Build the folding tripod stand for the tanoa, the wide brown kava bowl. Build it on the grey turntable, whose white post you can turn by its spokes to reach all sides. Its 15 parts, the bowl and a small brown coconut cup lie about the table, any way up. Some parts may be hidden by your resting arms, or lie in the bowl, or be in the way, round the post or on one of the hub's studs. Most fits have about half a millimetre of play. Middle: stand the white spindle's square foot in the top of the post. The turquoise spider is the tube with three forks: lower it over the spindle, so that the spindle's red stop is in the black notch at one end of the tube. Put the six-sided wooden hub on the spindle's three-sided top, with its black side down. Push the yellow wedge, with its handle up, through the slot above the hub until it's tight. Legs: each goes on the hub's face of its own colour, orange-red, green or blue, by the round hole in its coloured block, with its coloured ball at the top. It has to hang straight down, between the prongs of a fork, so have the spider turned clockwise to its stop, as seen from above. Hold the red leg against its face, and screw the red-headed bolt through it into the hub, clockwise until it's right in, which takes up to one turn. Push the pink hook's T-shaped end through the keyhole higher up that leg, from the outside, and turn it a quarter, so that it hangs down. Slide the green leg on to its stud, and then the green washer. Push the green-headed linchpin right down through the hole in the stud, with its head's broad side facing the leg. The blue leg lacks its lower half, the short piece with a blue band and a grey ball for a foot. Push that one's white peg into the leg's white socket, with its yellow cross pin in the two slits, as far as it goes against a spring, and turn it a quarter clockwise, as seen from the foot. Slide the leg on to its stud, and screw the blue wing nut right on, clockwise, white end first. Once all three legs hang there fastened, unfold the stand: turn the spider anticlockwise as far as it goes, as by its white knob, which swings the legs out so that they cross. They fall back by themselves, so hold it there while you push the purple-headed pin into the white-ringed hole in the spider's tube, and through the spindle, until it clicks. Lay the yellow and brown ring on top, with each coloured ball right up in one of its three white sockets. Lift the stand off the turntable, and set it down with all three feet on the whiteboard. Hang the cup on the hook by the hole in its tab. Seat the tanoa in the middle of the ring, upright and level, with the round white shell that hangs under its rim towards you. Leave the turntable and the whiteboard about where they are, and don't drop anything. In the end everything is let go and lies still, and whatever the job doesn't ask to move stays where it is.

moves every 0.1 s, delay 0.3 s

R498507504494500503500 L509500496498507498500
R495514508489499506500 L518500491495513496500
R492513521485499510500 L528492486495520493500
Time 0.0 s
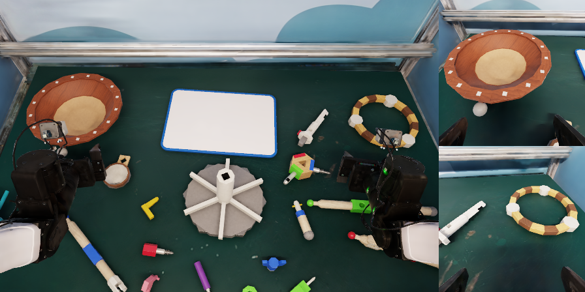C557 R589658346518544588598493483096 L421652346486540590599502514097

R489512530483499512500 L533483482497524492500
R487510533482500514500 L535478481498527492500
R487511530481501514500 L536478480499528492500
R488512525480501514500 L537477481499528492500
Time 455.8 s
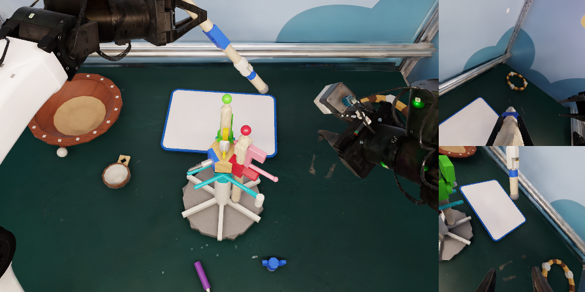C557 R549609331460554574563457565036 L493581367586526544551461423017

R505502461501506508500 L471522467501505520490
R506504467500506506500 L474520468501504518490
R505506473499505505500 L476526464500505518490
R505505479499504504500 L479536462497505519490
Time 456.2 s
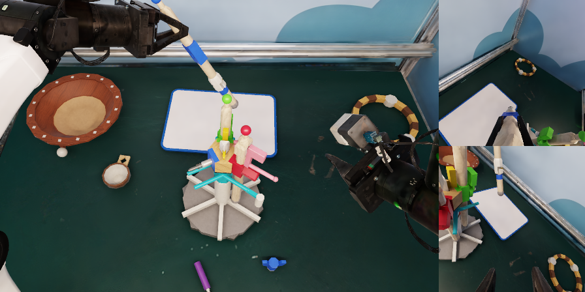C557 R549607318458546579569460560036 L485586363581539543555472421017

R504508483498503503500 L480541462495505519490
R504507489498503501500 L483541460495505518490
R504505494498503500500 L486540457495505516490
R504505499498503498500 L488538455495505515490
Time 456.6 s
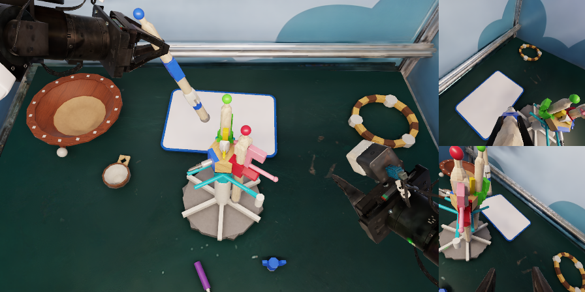C557 R549606308456539581573464558036 L478587353576549543555487418017

R504505499499502498500 L492536455495505514490
R503504499 L497536455495505513490
R503504499 L499537456494504512490
R503502499 L502538457493504511490
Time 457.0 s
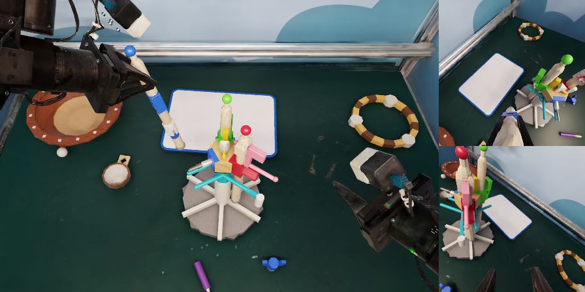C557 R550606306456539581574465557036 L473595341569559542554497416017

R502502499 L505538458493503509490
L505534466493502508490
L508532471493502506490
L510528478494501504490
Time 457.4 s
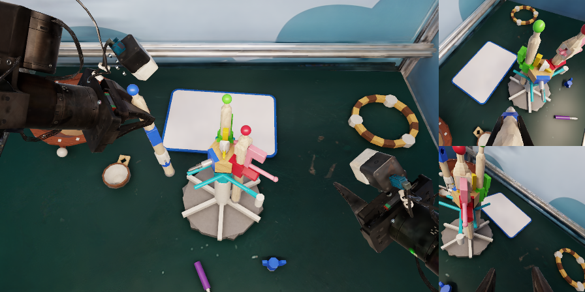C557 R550607306457540581575465557036 L474601327565566539549503413017

L511529480493500503490
L513525488493500502490
L513520495494499501490
L513518499494499501490
